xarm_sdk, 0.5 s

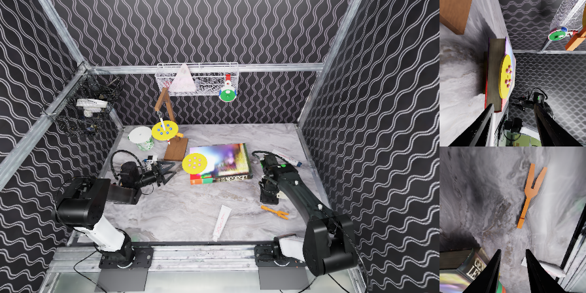R 211 -264 91, 8 4 -100, -99 15 -8, 40. L 341 150 127, 50 -85 -14, 8 -12 99, 59. Camera -126 -70 867, 63 0 -78, -1 -100 -1
right.set_servo_cartesian([210.9, -264.1, 91.3, -175.5, 2.7, -98.5])
right.set_gripper_position(374)
left.set_servo_cartesian([340.7, 150.2, 126.5, 98.3, 0.4, 30.7])
left.set_gripper_position(561)

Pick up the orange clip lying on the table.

right.set_servo_cartesian([198.4, -270.7, 59.3, -180.3, 0.2, -100.6])
right.set_gripper_position(375)
left.set_servo_cartesian([340.8, 150.2, 126.6, 98.2, 0.4, 30.6])
left.set_gripper_position(564)
